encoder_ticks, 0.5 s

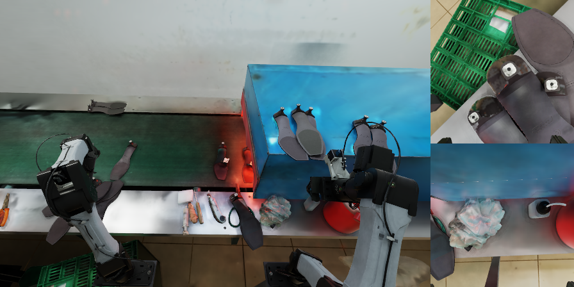R joints -23 62 90 -92 -10 -18, 187 -356 314, 47 -1 -88, -3 -100 0, 92. L joints 28 117 96 -93 -30 -112, 226 522 131, -55 28 -79, 66 72 -21, 68. Camera -109 2 856, 67 -1 -75, 0 -100 2
1790,2755,3074,1003,1938,1839,92,2364,3376,3139,986,1709,771,68

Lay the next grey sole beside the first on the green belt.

1790,2755,3074,1003,1938,1839,92,2365,3346,3120,992,1672,734,70
